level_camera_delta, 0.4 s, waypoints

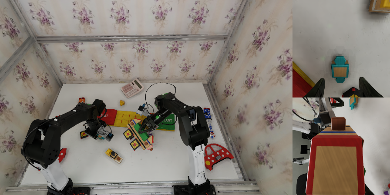R -16 754 400, -76 46 -47, 25 86 44, 52. L -269 835 423, 0 100 -1, -48 -1 -87, 56. Camera 878, 1 76 65, 100 -1 0

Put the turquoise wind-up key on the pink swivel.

R500500500500500500459 L503534501501501500501
